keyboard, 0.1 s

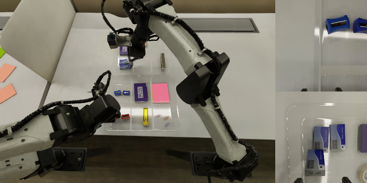R -36 439 374, -35 93 8, -4 -10 99, 43. L -129 500 143, 10 86 50, 99 -13 2, 30. Camera 544, -1 91 40, 100 1 0

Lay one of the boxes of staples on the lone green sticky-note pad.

-
